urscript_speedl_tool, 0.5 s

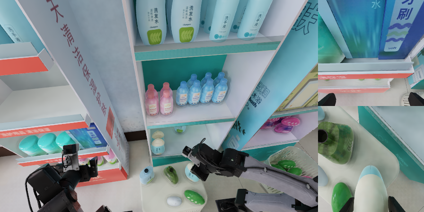R 151 718 250, -32 91 25, 62 0 78, 43. L -329 576 235, -9 55 83, 99 1 11, 92. Camera 884, -2 73 68, 100 3 0

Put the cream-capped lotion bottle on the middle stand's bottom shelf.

speedl(in_tool([-0.009, 0.003, 0.013, -0.01, 0.31, 0.00]), a=5) # right
rq_move(68) # right
speedl(in_tool([0.000, 0.000, 0.000, 0.00, 0.00, 0.00]), a=5) # left
rq_move(0) # left
